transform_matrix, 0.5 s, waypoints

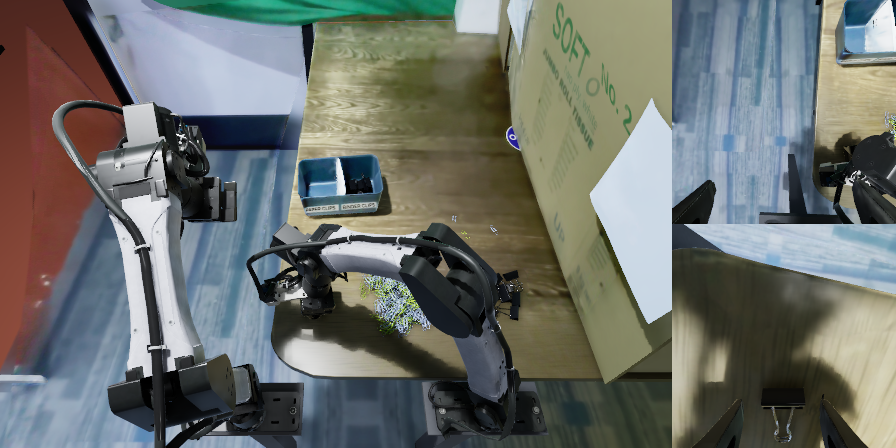R 217 112 30, -1 16 -99, 99 16 2, 50. L 267 280 321, 48 3 -88, 3 -100 -2, 92. Camera -149 42 866, 57 2 -82, 0 -100 -2
right matrix: -0.163 0.987 -0.009 0.217 0.975 0.162 0.155 0.112 0.154 0.016 -0.988 0.030; gripper: 0.050
left matrix: 0.878 0.032 0.477 0.267 0.020 -0.999 0.029 0.280 0.477 -0.016 -0.879 0.321; gripper: 0.092

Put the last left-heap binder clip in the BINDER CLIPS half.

right matrix: -0.160 0.987 -0.030 0.216 0.979 0.162 0.125 0.110 0.128 -0.010 -0.992 0.016; gripper: 0.051
left matrix: 0.878 0.031 0.478 0.267 0.020 -0.999 0.028 0.280 0.479 -0.015 -0.878 0.321
